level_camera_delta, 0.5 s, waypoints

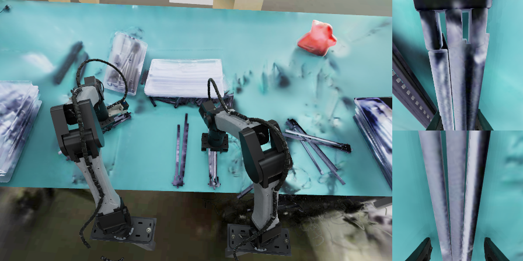R 92 852 423, 0 100 -2, 100 0 -3, 59. L -362 846 535, -9 99 8, 62 11 -78, 34. Camera 869, 2 85 52, 100 -3 0

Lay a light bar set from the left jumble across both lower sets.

R521432505508490503501 L519432500508505502466
